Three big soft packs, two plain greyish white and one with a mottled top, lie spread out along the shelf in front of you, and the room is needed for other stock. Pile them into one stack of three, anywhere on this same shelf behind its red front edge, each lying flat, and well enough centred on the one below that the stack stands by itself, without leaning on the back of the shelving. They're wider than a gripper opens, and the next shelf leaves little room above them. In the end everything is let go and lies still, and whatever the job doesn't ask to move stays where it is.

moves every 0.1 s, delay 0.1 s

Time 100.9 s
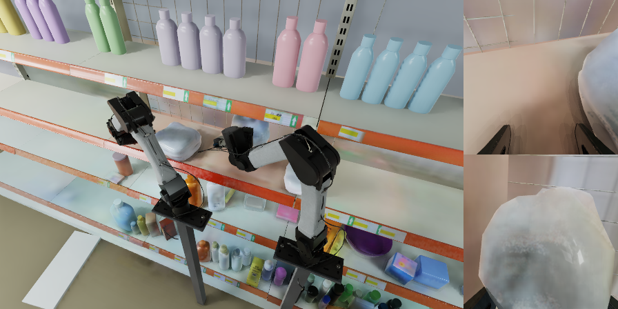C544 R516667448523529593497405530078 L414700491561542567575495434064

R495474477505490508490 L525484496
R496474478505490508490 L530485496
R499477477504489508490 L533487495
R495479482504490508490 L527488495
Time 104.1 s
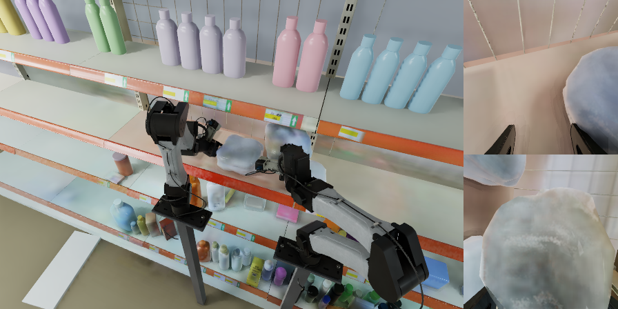C544 R549660414509529595495405530078 L485696467562550561573493432052

R481485503504492507490 L485465503511509499489
R481485503504492507490 L486463504511510499489
R481484503504492507490 L482461505512509499494
R483485503504493507490 L490465507514508500500
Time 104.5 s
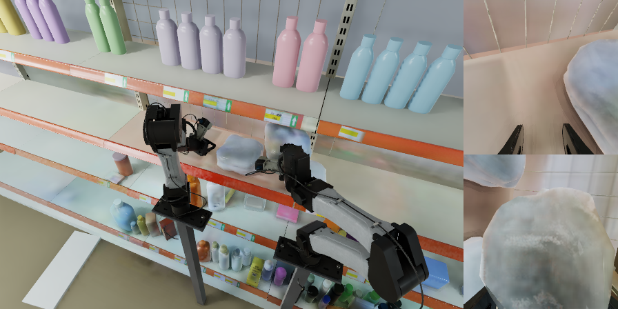C544 R548659414508529596495404529078 L478692465566550556569489429039

R487487502503495506490 L492468507514508501489
R488487502503496506490 L491472505511507501489
R489487502503496505490 L489471507511506501495
R490487502503497505490 L490471508512505501500
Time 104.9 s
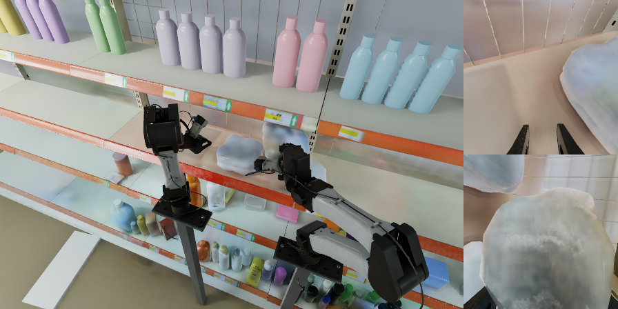C544 R547659415505528596496404529078 L475688464570547554565489425028

R490487502503497505490 L492472507511505502500
R490487502503497505490 L492474506510504502500
R490487502503497505490 L491474508511504502500
R490487502503497505490 L490475508511503502500
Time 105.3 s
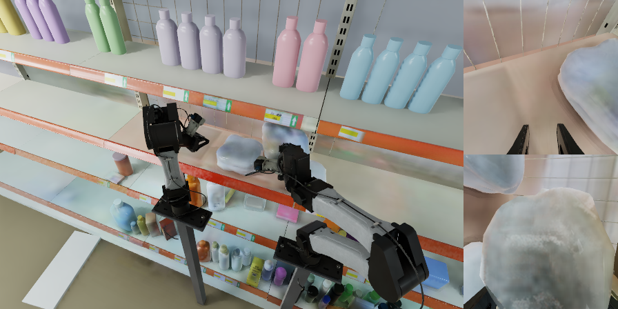C544 R547659415505528596496404529078 L473685463573546552562489422028

R491487502503497505490 L493478508510503502500
R492488502503498505490 L495480508510502502500
R495488502502498504490 L496482508509502502500
R496489502502499503490 L496483508508501502500
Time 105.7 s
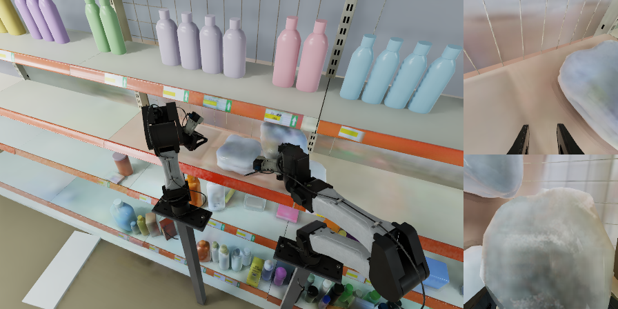C544 R545659415503528596497404528078 L472683463574544551560492421028

R496489502502499503490 L496484508507500502500
R497489502502499502490 L496484508507500502500
R497489502502499502490 L496484508507500502500
R497489502502499502490 L496484508507500502500
R497489502502499502490 L496484508507500502500
R497489502502499502490 L496484508506500502500
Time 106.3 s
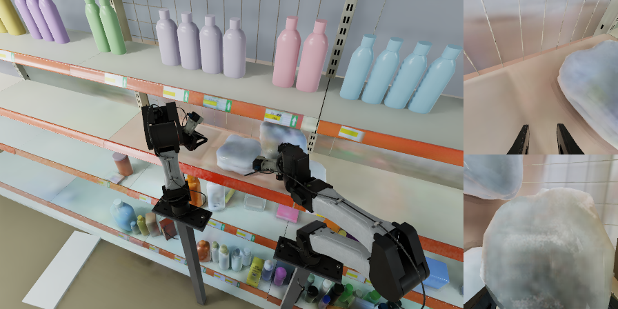C544 R545658415502528596498404528078 L472683463574544551560493420028

R498490502 L497486507506500501500
R498494502 L498491504504500501500
R499498501 L499495502
L499495502
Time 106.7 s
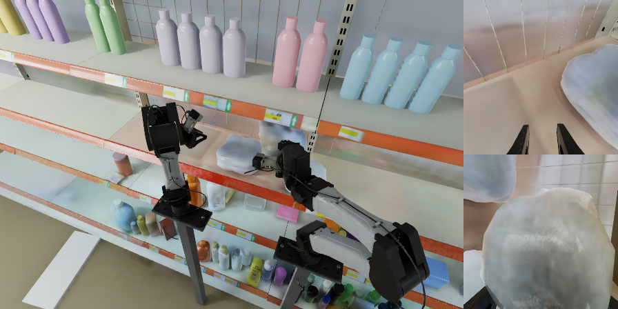C544 R544656415501526597499403526078 L471680465574542553560496420028

L498495502
L499496502
L499496502
L499496502
L499496502
L499496502
L499496502
L499497501
L499498501
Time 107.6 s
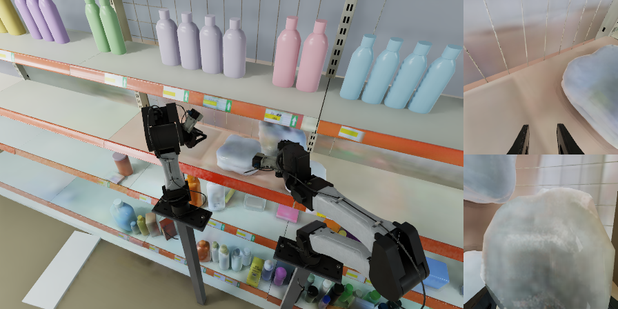C544 R544656415501526597499403526078 L471680465573542553560497420028

L499498501
hold
L499499501
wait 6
R488502506500499500490 L504489506504504495485
R476504513500497500490 L509479511507507490485
R468505517500497500490 L514475514507510487486
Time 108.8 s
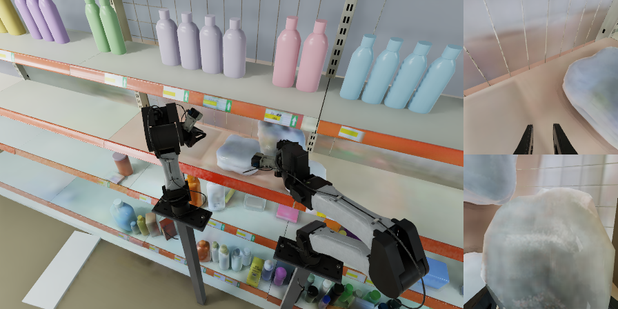C544 R542656417500526596499404526078 L471677466575538554559501419017

R468505517500497500490 L519480511503511485493
R470504517500499500490 L524487509499509486492
R472503517500499500490 L529493507496508487500
R474504516500499500490 L531500506492506489500
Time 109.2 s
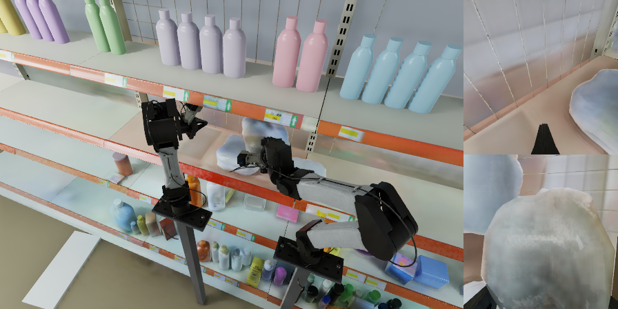C544 R529658423493528596497404527078 L475668473583523551551509414000

R476505515501499500490 L530508506489504490500
R478507513 L530511506488503492500
R481508511500500500490 L528514506487502493500
R490506507 L519515505488500495500
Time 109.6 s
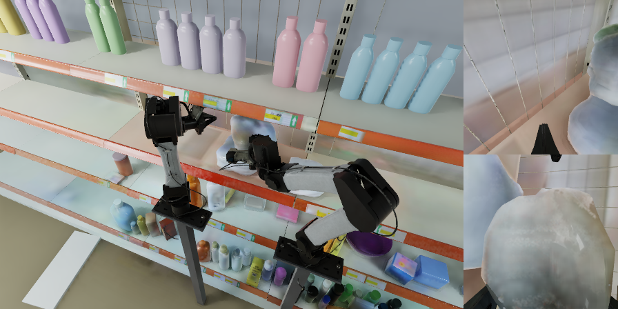C544 R520661428489528595496404528078 L485665475588515545544508411000

R493504505501501500490 L515514507489498496500
R493502505 L513512508491498497500
R493502505501500500490 L514512508492498497500
R495504504 L512511508492498498500
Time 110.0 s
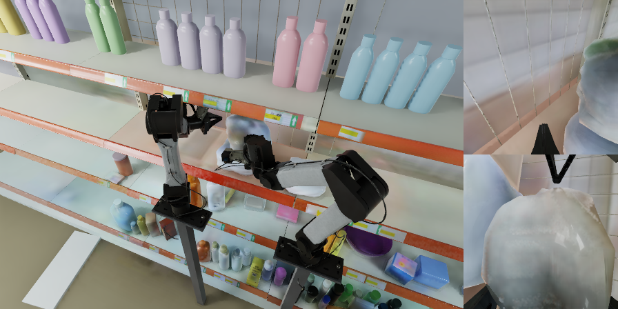C544 R516662431488528595496404528077 L490666477590513542542504409000

R497502502 L509510508493497498500
R496503502 L505509507494497499500
R496504502 L503509506493497499500
R496506502 L502509505494497500500
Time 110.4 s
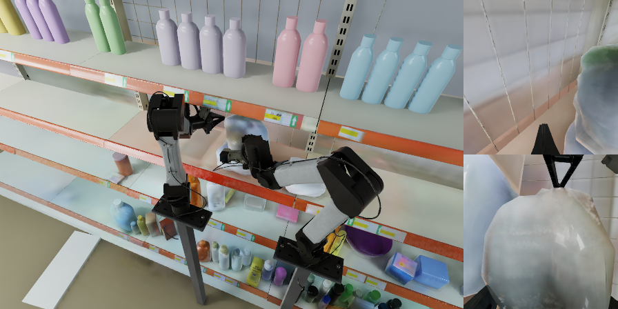C544 R514664432488528595495404528077 L492666477590512541541503409000

R497507502 L502509504494497500500
R499504501 L502510504494497500500
L502510504494497500500
L503510503494497500500
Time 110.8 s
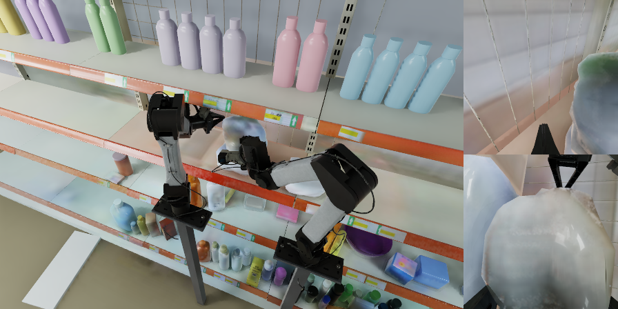C544 R513666433487529595495404528077 L492666478590512542542502409000

R502499500 L502510503494497500500
R502499499 L502510503494498500500
R502500499 L502510503494498500500
L502509503494498500500
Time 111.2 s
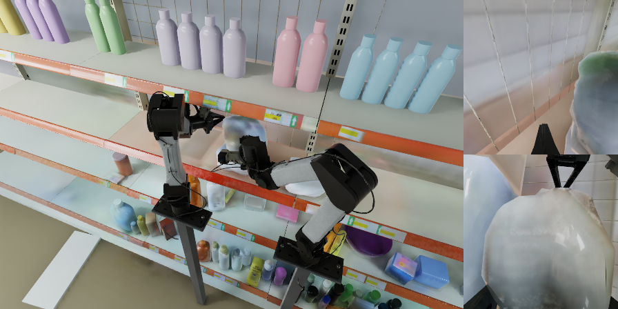C544 R513665433488528595495404528077 L492666478590513542542502409000

L502509503495498500500
R502501500 L502508503495498500500
L502509503495498500500
R502501499 L502509503495498500500
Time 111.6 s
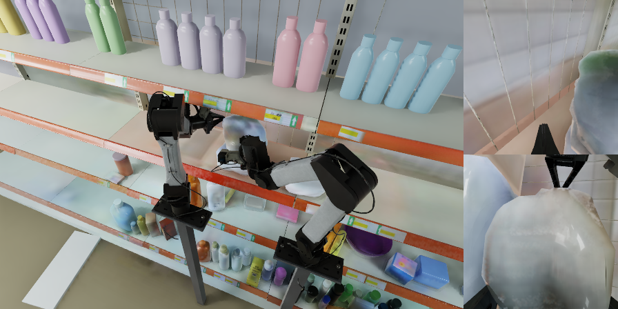C544 R513665433488528595496404527077 L492666478590513542542501409000

R502502499 L502509503495498500500
R502502499 L502508503495498500500
R501502499 L502509503495498500500
R501502499 L502508503496498500500
R501502499 L502507503496498500500
R502502499 L502507503496498500500
R502502499 L502507503496498500500
R502502499 L502507503496498500500
R501502499 L501507503496498500500
R501502499 L501507503496498500500
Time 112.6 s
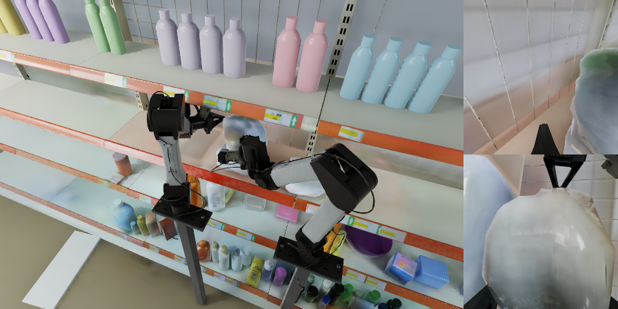C544 R513665433488527595496404527077 L493667478590514542542501409000

R501502499 L501505502497498500500
R501502499 L501504501497499500500
R501502500 L501504501
R501502500 L501504501
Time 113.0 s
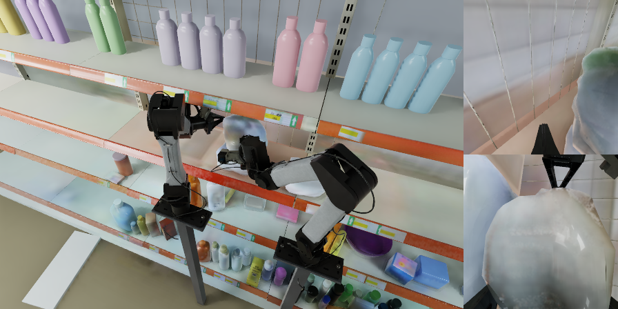C544 R513665433489527595496404527077 L493668478589514543543500410000

R501502499 L501503501
R501502499 L501503501
R501502499 L501503501
R501502499 L501503501
R501502499 L501503501
R501502499 L501503501
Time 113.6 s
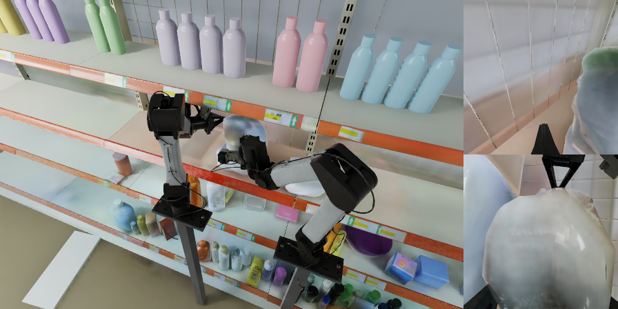C544 R513665433489527596496404527077 L493668478589514543543499410000

R501502499 L500502501
R501502499 L500502501
R501502499
R501502499
R501502499
R501502499
R501507499499499499516
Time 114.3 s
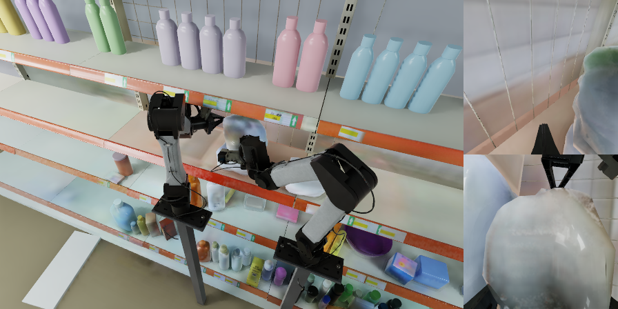C544 R513665433489527596496404527077 L493668479589515543544498410000

R501511499499499499516
R501518499497499499514
R502531497494499496500
R503536493493499495500
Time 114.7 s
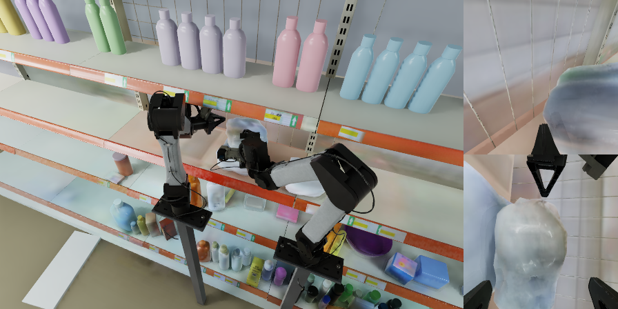C544 R512662434488522597500403522092 L493669479589515543544498410000

R504535490492499494500
R505530483493499494500
R505526477493499495500
R507521470494499496500
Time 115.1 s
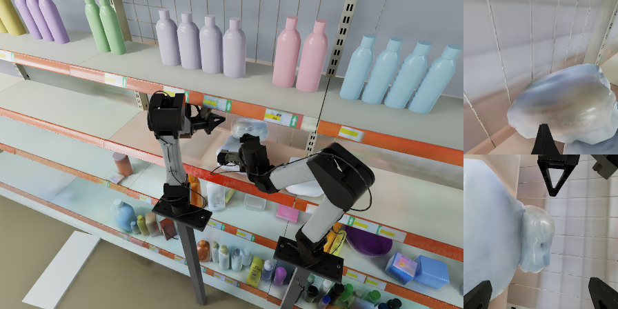C544 R512666431488525596498403525092 L493669479589515543544498410000

R508513470496499497500
R508511476496500497500
R508514479496500496500
R508515481495500496500
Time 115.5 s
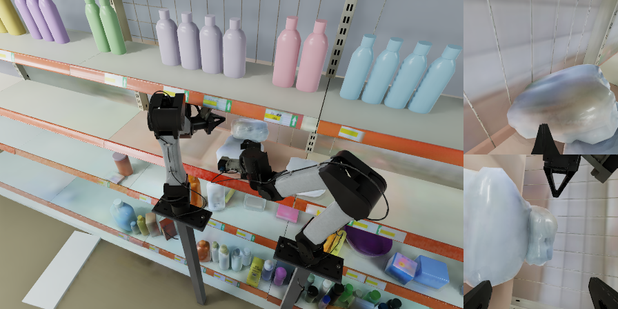C544 R513666424487525596499403525092 L493669479589515543544498410000

R508516482495500496500
R508515484496500496500
R507516486496500496500
R507517487495500495500
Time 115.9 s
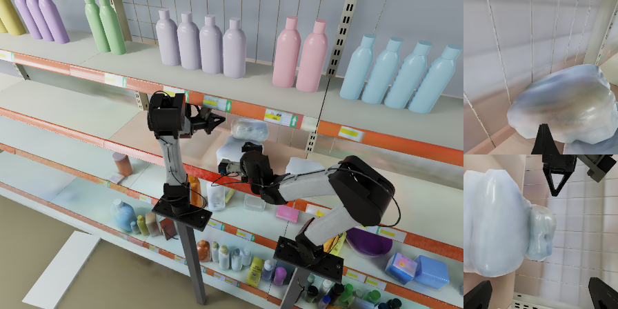C544 R513665419487524596499403524092 L493669479589515543544498410000

R507517487495500495500
R506516487495500495500
R506516488495500495500
R506516491495500496500
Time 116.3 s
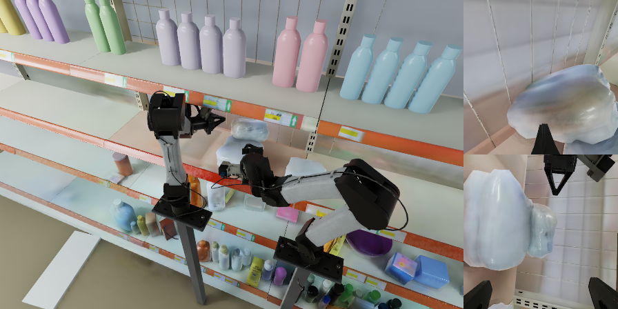C544 R514665417488525596499403525092 L493669479589515543544498410000

R506516494496499496500
R505517495496499496500
R505518495495499495500
R504517495495499495500
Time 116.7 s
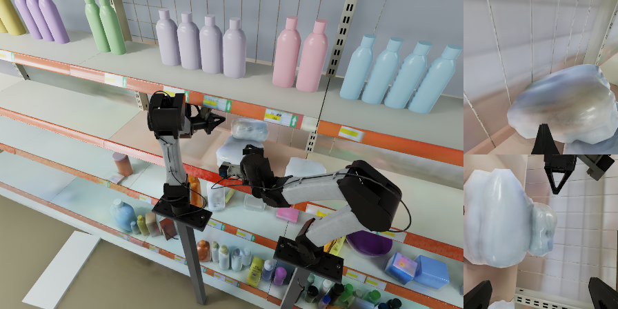C544 R514665416488525596499403525092 L493669479589515543544498410000

R504517496496499495500
R504516496496499495500
R504516496496499495500
R504516496496499495500
R504516496496498495500
R503516496496498495500
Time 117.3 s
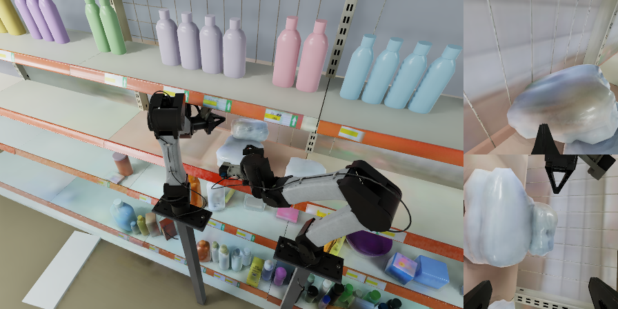C544 R515665416488526596499403526092 L493669479589515543544498410000

R503514496496498496500
R502513496496498496500
R502513496496498496500
R502512497497498497500
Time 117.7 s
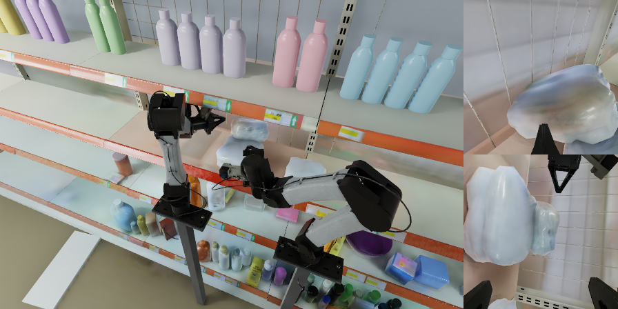C544 R515666416489526596498404526092 L493669479589515543544498410000

R502512497497498497500
R502512497497498497500
R501511497497498497500
R501511497497498497500
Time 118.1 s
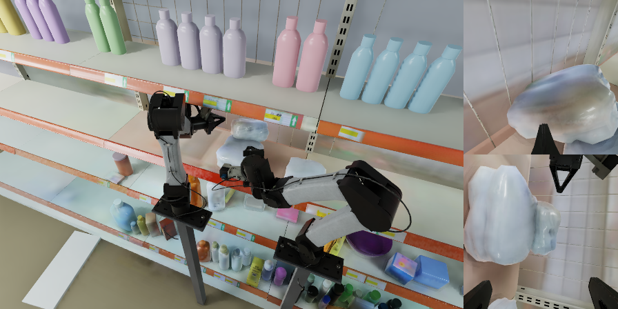C544 R515666415489527596498404527092 L493669479589515543544498410000

R501511497497498497500
R501511497497498497500
R501511497497498497500
R501509498497498497500
R500507498498499498500
R499503499
R500503499
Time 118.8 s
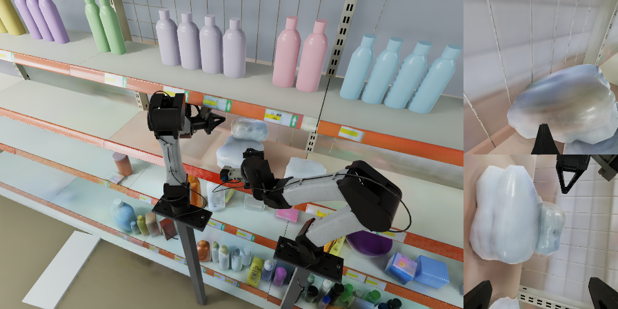C544 R515668415488529595496404529092 L493669479589515543544498410000

R501503500
R501503500
R501502500
R500502500
R500502500
R500502500
R500502500
R500502500
R501502500
R505501496498501507500 L489498494497497499514
R510500492497503515500 L478495488495495498508
R512498490496504522492 L471491482493493497509
R512497490496505525492 L469488477494492497500
R513498490495506527491 L476490476493493496510
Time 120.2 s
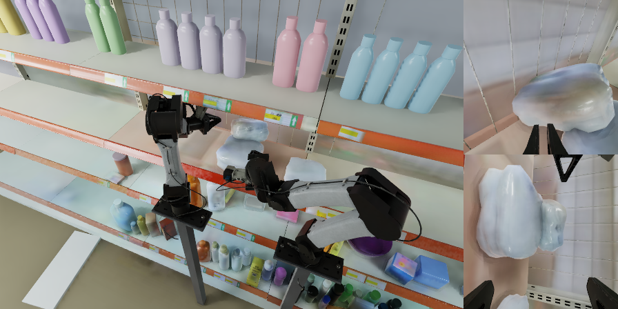C544 R518668412487530595509405531086 L487668477586518548550491414011

R514498490494506527495 L481493476492494495507
R514498491494507528493 L488496478490494494509
R513497492494507529495 L493498479489494493506
R511500494494506528492 L500499481488493492509
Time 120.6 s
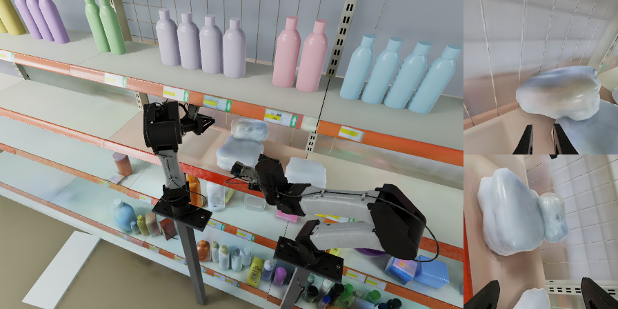C544 R523667408485530594534412534076 L481665472583519553556481419023

R510501496494506528494 L502501483486491491506
R509503499494505528491 L504503484485490491508
R508504500494505527494 L505503486485489491506
R507504501493504527491 L505503486485489490509
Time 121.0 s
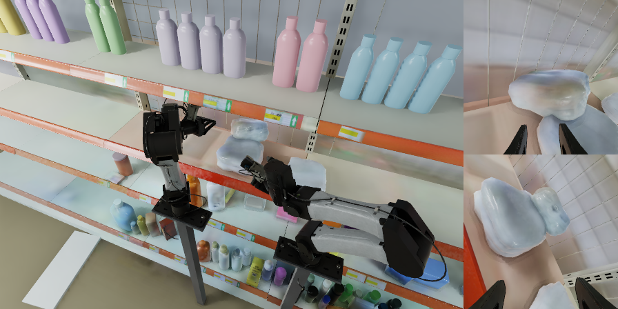C544 R527666407483530594559427534065 L482664467580519557560467427034

R506504501493503527493 L504504487485488490506
R506504500493503527491 L504505488485488490508
R505505500492502527494 L504505488485488490506
R505505500492502527491 L504506488485488490509
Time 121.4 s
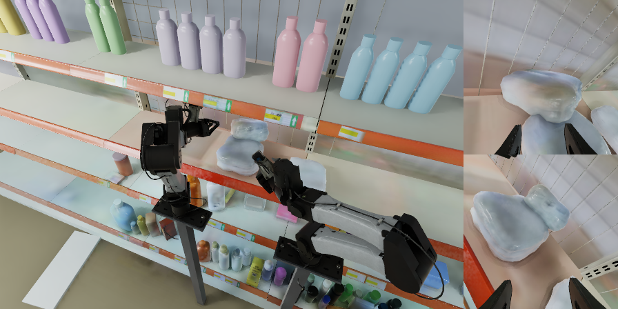C544 R530666408480529594578447533054 L484663463576520561563453438044

R505505500492502527493 L503507488485487489506
R504505499491502527490 L502507488485487489508
R504505500491501527493 L502508489484487489506
R504505500491501527491 L502507489485486489509
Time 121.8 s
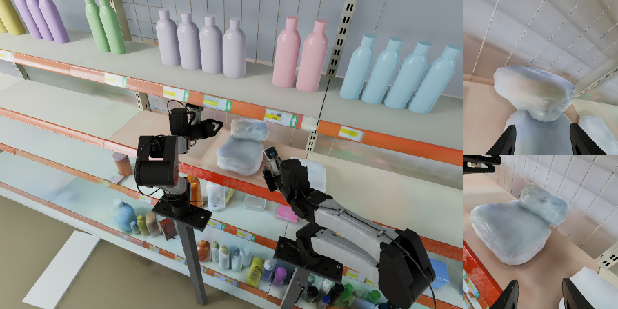C544 R534666408478529593591471531041 L487662459573521565562439451055

R503505500491501527494 L501507490486486489506
R502505499491501527491 L500508490486486489508
R502505499490501527493 L500509492486485489505
R503505499490501527491 L501510493487485489507
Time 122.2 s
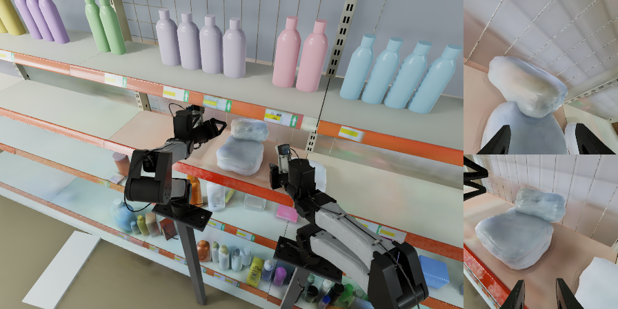C544 R537666409474528592596499527029 L490662455568523569559427466066

R503505500490501527494 L501509494488485489505
R501506502490500527493 L501511496487484490506
R498506505490500527495 L501511498488484490500
R496505508491499527495 L502510500489483490505
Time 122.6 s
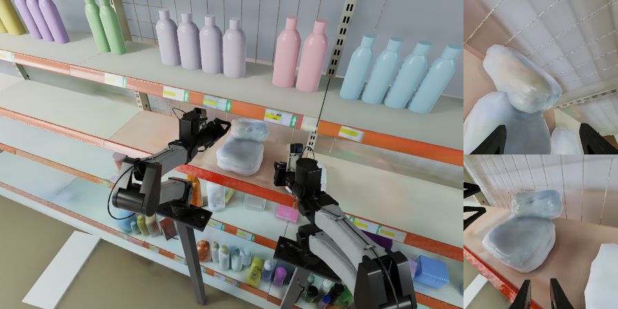C544 R540667410471527592594526522019 L494661452564524573554418479073

R495510510489499527500 L502510502489483491500
R494513512488499527500 L502510503490482491500
R494513512488499527500 L502509505490482491500
R495513512488499527500 L502505507492481491505
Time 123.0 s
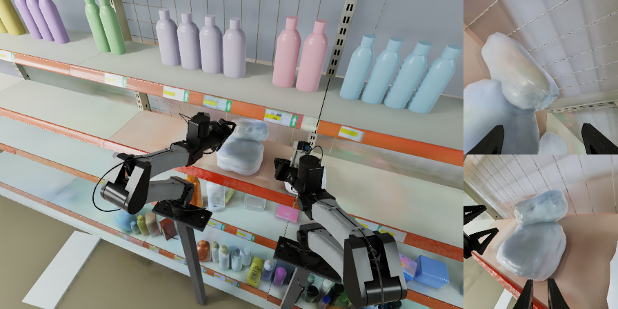C544 R540667415465524591584551519015 L499663451559527576549413494077

R495513512487499527500 L503500508493481490505
R495511512487499526494 L504494509495481489500
R495511512487499526494 L504490509496481488500
R496508514488500526500 L504490509496481488500
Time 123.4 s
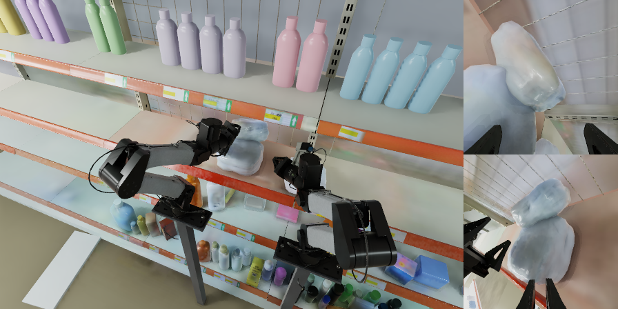C544 R539671419459524588568573511011 L504666451551532580543410510081

R497506515488500527500 L504490508496481488500
R497505516487500527500 L505490508497482487507
R497502517488499526500 L505491508497482487507
R497498518489499524500 L505490507498483487505
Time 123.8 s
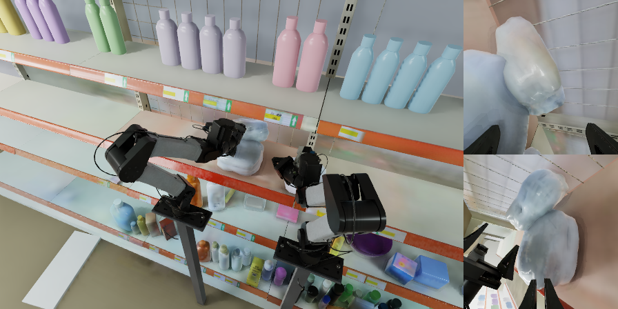C544 R538675423455524586546589500009 L508667451542535583534408522086

R497496518491499522500 L504490507498484488500
R497495516493499519500 L502491506499486490500
R498495512496499513500 L498491505500489492500
R499495511496500511491 L498493504500490494500
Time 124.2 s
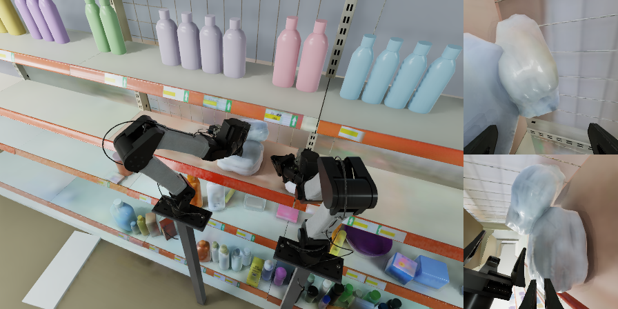C544 R538677427450522584527596491009 L512667452536535587522407529089

R500495513496500511491 L500494504500491494500
R500496515496500512500 L502495503499491494500
R500496515495500512500 L502495503499491494500
R500496512497499509500 L499494503500492495500
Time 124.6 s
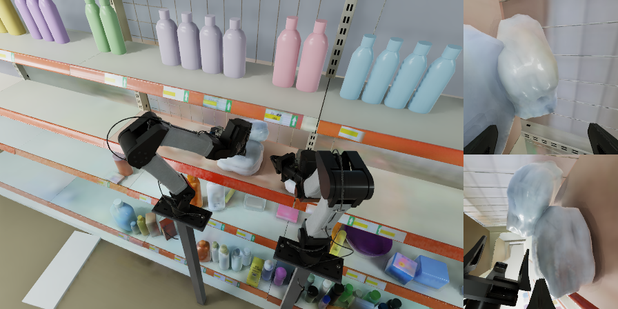C544 R537677429448521583516598485000 L514666452532536588516407532089

R501494509499499505500 L497495503501494496500
R501494508 L495495503501496498500
R501494507 L496496502501497499500
R501495507 L496496502502497499500
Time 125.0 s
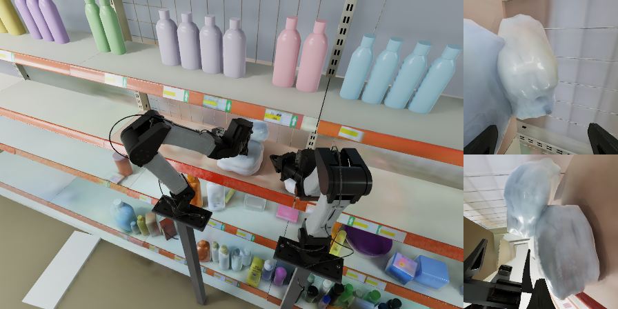C544 R537677430446520582510598482000 L514666453530535589512406533089

R502495507 L497495502502497499500
R502495507 L497496502502498499500
R502495507 L497495502
R502495507 L497496502
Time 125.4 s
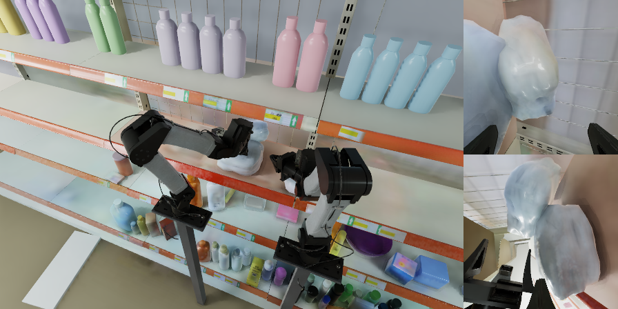C544 R537677430446520582510598482000 L514666453529535589512406533089

R502495507 L497496502
R501497506 L497496502
R500500503 L497496502
L497496502
